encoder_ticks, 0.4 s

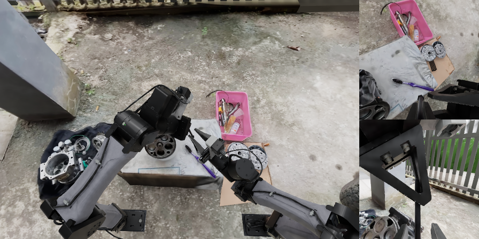R joints 50 80 35 56 2 -8, 280 13 536, 67 72 19, 71 -69 11, 28. L joints -38 93 111 -68 12 -16, 302 39 569, 37 -53 -76, -50 -81 32, 7. Camera 50 47 1106, 45 3 -89, 3 -100 -2
2612,2958,2448,2690,2075,1962,28,1621,3110,3314,1270,2184,1863,7

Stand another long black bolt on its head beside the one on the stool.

2552,2855,2264,2704,2075,1984,28,1716,3034,3260,1304,2166,1877,1
